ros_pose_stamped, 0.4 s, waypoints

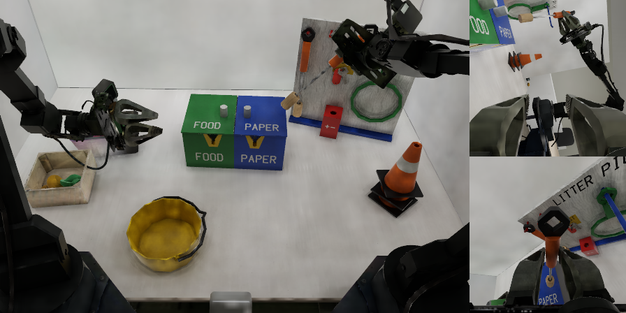R 467 -244 307, 90 7 -43, -24 -75 -62, 20. L 331 168 219, 0 -100 0, -21 0 98, 43. Camera -257 -6 697, 72 1 -70, 1 -100 0
right_pose: {position: {x: 0.4673, y: -0.2437, z: 0.3067}, orientation: {x: -0.798, y: 0.282, z: -0.486, w: 0.218}}
right_gripper: {position: 0.0199}
left_pose: {position: {x: 0.3307, y: 0.1682, z: 0.2190}, orientation: {x: 0.703, y: -0.073, z: 0.076, w: 0.703}}
left_gripper: {position: 0.0426}

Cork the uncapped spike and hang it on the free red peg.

right_pose: {position: {x: 0.5081, y: -0.2620, z: 0.3039}, orientation: {x: -0.813, y: 0.246, z: -0.514, w: 0.122}}
right_gripper: {position: 0.0000}
left_pose: {position: {x: 0.3305, y: 0.1682, z: 0.2189}, orientation: {x: 0.703, y: -0.073, z: 0.076, w: 0.703}}
left_gripper: {position: 0.0436}
